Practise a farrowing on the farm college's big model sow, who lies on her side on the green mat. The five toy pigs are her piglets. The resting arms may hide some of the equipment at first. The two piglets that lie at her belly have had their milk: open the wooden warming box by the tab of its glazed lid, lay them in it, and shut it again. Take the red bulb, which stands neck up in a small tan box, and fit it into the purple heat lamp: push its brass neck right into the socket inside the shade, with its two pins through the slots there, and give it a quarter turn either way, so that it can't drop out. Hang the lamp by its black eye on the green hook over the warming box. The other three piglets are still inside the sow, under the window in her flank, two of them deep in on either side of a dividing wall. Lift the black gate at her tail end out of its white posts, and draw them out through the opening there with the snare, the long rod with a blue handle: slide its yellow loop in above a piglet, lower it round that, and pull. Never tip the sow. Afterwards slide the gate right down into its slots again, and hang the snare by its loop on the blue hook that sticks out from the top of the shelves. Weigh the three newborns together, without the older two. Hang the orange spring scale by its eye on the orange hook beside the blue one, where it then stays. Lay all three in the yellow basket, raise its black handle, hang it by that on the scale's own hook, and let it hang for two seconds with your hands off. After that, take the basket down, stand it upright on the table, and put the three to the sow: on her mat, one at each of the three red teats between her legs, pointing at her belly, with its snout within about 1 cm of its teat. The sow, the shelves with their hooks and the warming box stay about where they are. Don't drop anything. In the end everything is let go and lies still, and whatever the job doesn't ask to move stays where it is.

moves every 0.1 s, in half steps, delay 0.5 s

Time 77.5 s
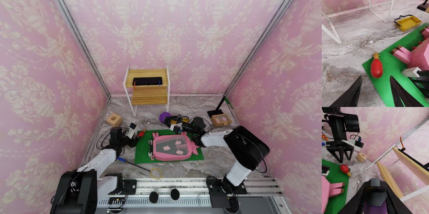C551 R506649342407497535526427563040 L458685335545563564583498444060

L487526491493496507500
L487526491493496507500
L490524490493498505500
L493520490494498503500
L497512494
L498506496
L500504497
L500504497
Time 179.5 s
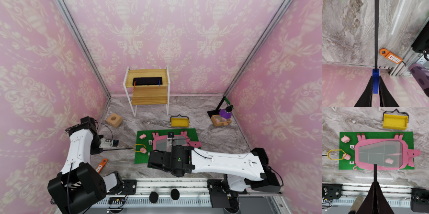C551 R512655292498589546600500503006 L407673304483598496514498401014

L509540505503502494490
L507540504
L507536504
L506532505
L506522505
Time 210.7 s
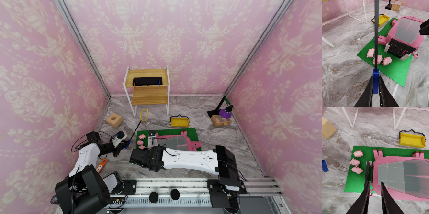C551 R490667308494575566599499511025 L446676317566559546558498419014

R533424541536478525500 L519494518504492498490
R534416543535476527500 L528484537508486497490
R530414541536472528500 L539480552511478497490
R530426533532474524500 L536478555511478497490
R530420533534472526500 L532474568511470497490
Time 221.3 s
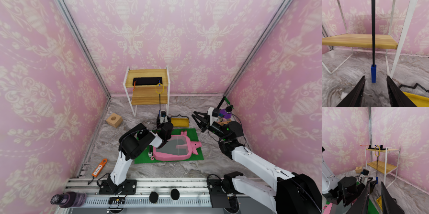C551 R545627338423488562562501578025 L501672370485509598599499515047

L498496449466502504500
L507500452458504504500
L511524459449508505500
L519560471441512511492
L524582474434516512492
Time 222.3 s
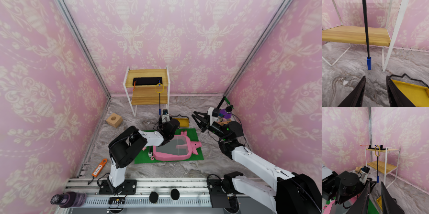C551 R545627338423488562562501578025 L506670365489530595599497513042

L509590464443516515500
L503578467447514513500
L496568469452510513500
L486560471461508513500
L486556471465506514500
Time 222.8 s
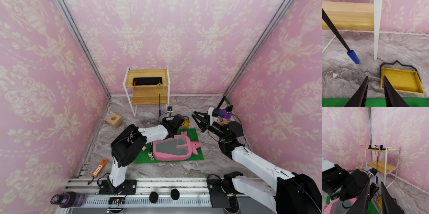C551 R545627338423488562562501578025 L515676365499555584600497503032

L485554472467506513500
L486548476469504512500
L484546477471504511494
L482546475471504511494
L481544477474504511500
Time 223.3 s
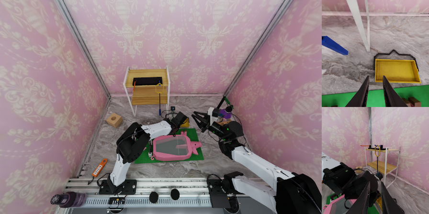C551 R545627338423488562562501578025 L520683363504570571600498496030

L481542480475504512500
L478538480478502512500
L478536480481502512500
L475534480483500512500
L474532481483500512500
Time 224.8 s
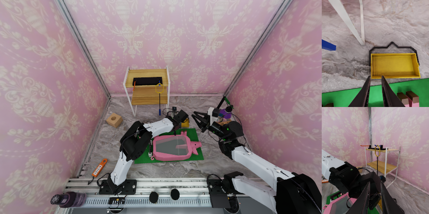C551 R545627338423488562562501578025 L523687362507579561600498492025

L500500500500500500500
hold
hold
L491506495
L488510492495500506500
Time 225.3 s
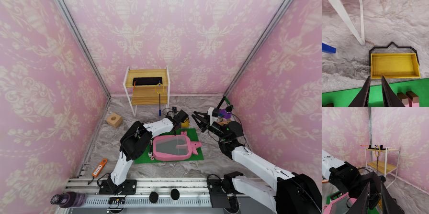C551 R545627338423488562562501578025 L523687362507579561600498492025

L481518488492500509500
L468534479484500515500
L462542473481500518500
L464540475481500518500
L467536477484500515500
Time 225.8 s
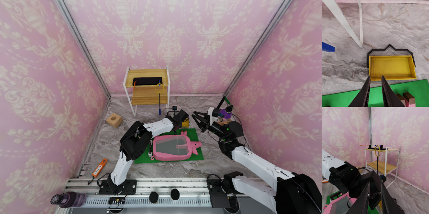C551 R545627338423488562562501578025 L525686363509577563600495492025

L471534481485500513500
L472532483486500512500
L474532484486500512500
L474530484486500512500
L474530484486500512500
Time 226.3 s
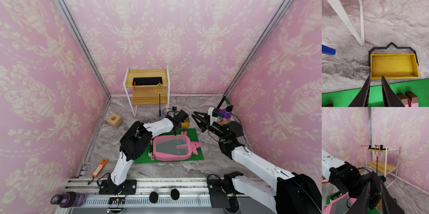C551 R545627338423488562562501578025 L523687362507579561600498492025

L474530484488500510500
L475530485488500510500
L475528485488500510500
L475528485488500510500
L475530485488500510500
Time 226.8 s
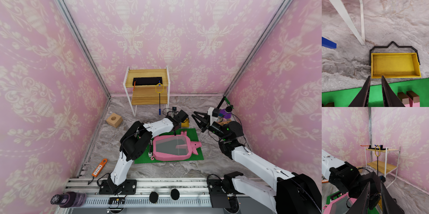C551 R545627338423488562562501578025 L523687361506579561600498492025

L475530485488500510500
L475528485488500510500
L475528485488500510500
L475528485488500510500
L475530485488500510500
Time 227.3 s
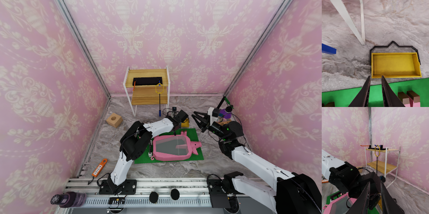C551 R545627338423488562562501578025 L523687361506579560600499492025

L475530485488500510500
L480528487489500509500
L483526487489500509500
L483526487490500507500
L483524487490500507500
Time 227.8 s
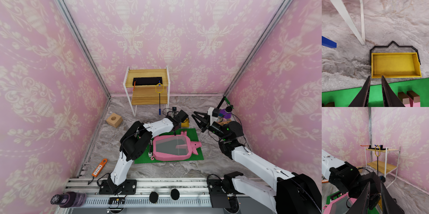C551 R545627338423488562562501578025 L523687361506580560600499492025

L485522486490500507500
L485522486490500507500
L484522488490500507500
L487520488492500506500
L487520488492500506500
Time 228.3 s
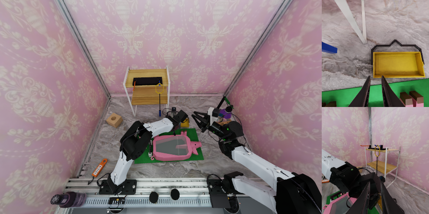C551 R545627338423488562562501578025 L522688361505580559600500493025

L485520489492500506500
L487520488492500506500
L487520488492500506500
L485520489492500506500
L487520488492500506500
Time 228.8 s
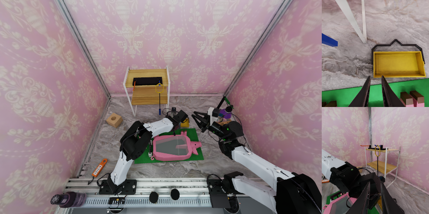C551 R545627338423488562562501578025 L522688361504581559600500493025

L487520488492500506500
L487520488492500506500
L485520489492500506500
L487520488492500506500
L487520491492500506500
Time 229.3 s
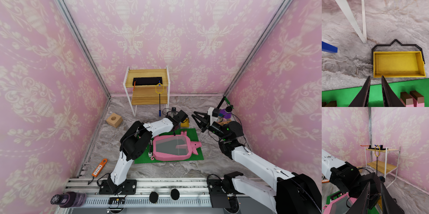C551 R545627338423488562562501578025 L522688361504581559600500493025

L487518491493500505500
L488518492493500505500
L488516492493500505500
L488516492493500505500
L488516492493500505500
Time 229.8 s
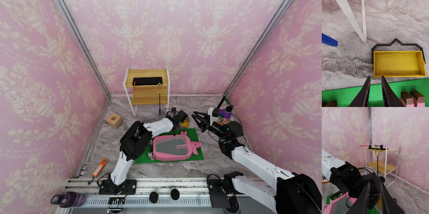C551 R545627338423488562562501578025 L521688361504581559600500492025

L488516492493500505500
L488516492493500505500
L490514493496500504500
L493512493
L496508496
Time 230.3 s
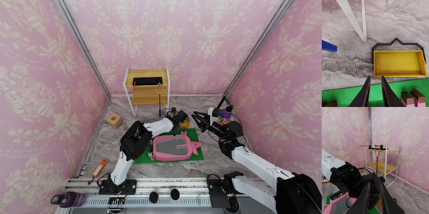C551 R545627338423488562562501578025 L521689360504581558600501492025

L496508496
L496508496
L496508496
L496508496
L496506496
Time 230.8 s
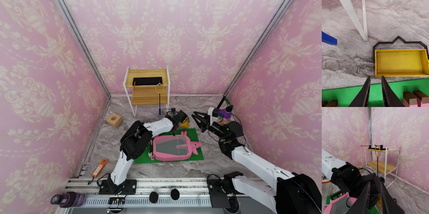C551 R545627338423488562562501578025 L520690360503582557600501492025

L497504497
hold
hold
hold
hold
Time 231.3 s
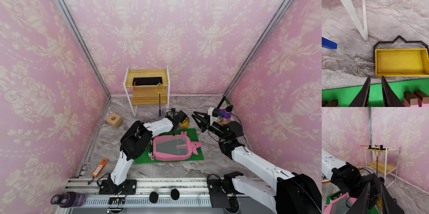C551 R545627338423488562562501578025 L520690360503583556600502492025

hold
hold
hold
hold
hold
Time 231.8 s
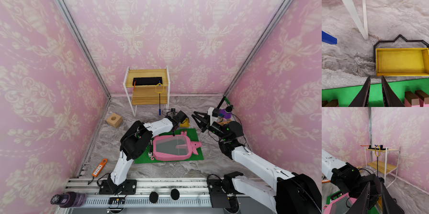C551 R545627338423488562562501578025 L520690359503583556600502492025

hold
hold
hold
hold
hold
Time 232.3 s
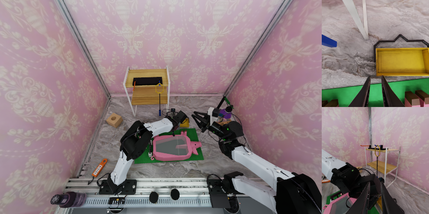C551 R545627338423488562562501578025 L520691359502583556600502492025

hold
hold
hold
hold
hold
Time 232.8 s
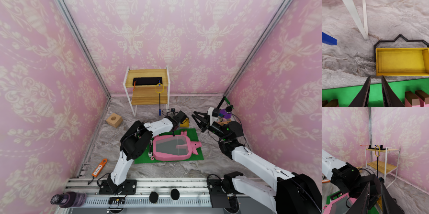C551 R545627338423488562562501578025 L520691359502583556600502492025

hold
hold
hold
hold
hold
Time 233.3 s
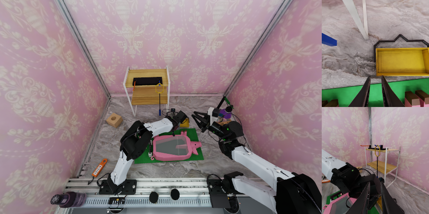C551 R545627338423488562562501578025 L520691359502583556600502492025

hold
hold
hold
hold
hold
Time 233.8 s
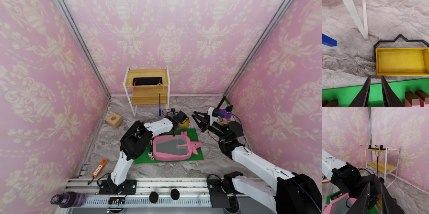C551 R545627338423488562562501578025 L520691359502583556600502492025

hold
hold
hold
hold
hold
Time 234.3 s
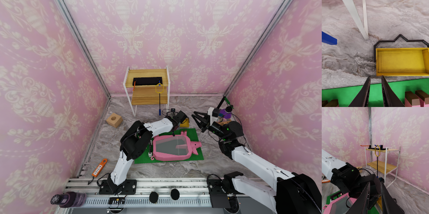C551 R545627338423488562562501578025 L520691359502583556600502493025

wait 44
L503504508
L505506518
L508512524
L510514531499498499500
L505516530
L504516525
L502516518
L506516517
L508514515
L508514515
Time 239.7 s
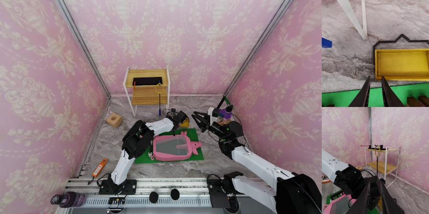C551 R545627338423488562562501578025 L520693361501583556600503493025

L506512511
L503510508
L503508506499502499492
L504508504499502499492
L503508506499502499487
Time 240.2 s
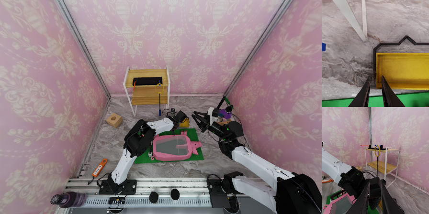C551 R545627338423488562562501578025 L520696364501583556600503494025

L503508506499502499489
L502508504499502499491
L502508504
L502508504
L503508503
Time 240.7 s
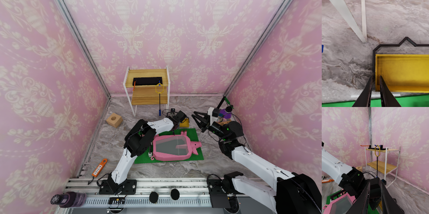C551 R545627338423488562562501578025 L520697364501582557600502494015

L503508503
L502492504
L502478504
L500452500
L497426500
L483402487497500497498
L469380477500498494498
L446360458504494493498
L426356442505490491498
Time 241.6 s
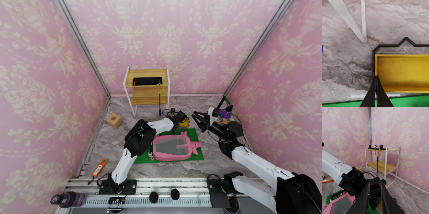C551 R545627338423488562562501578025 L520696364501582557600503494003

L413386438503484494498
L412416448501478496498
L412440457500474497498
L432462470499478499498
L428466472501472499498
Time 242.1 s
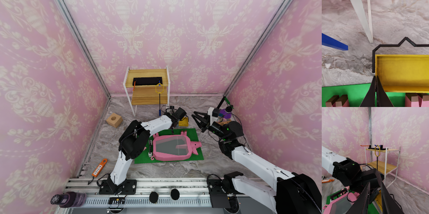C551 R545627338423488562562501578025 L515683360500583555600504494003

L422466472504468496498
L411468469504464496498
L404466471507458495498
L404466474507456495498
L408474472507456495498
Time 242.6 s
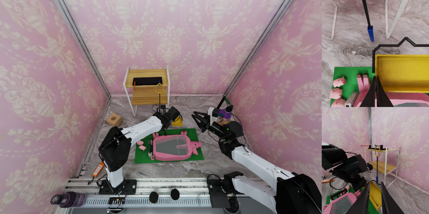C551 R545627338423488562562501578025 L501672350494584554600504504003

L405476470506456497498
L402478467506456497498
L407478468507458498498
L405480467507456498498
L405484467507454498498
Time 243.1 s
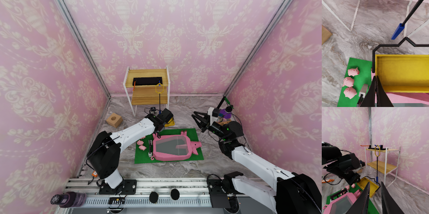C551 R545627338423488562562501578025 L486670344484584552597504524003

L412486468506458500498
L411494467506456500498
L410498465506454500498
L424498470506458500498
L422504469504456501498
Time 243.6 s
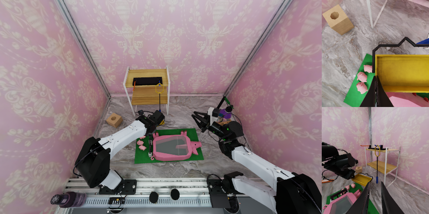C551 R545627338423488562562501578025 L470670339472583547588504547003

L424510468506454500498
L437506471504462501498
L438510473506462503498
L441514475507460501498
L435524473506456503498
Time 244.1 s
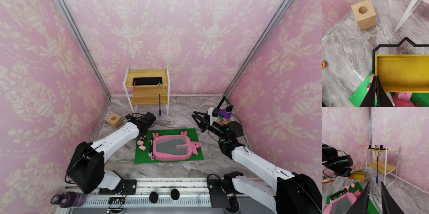C551 R545627338423488562562501578025 L455672334461583539574503568003

L437526474507454501498
L445522479507458501498
L450524481506462503498
L466516487504474504498
L471516487503478503498
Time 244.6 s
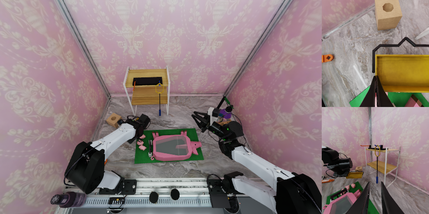C551 R545627338423488562562501578025 L444677328452583528556504583003

L474516490503482503498
L474514490502484504498
L481516491500488506498
L487514493502492504498
L488514495502492504498
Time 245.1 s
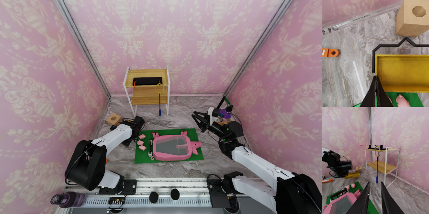C551 R545627338423488562562501578025 L436683325447583519537502593003

L488512495500494503498
L490512496499494504498
L488514495499494504498
L490510493499496504498
L488504492499496504498
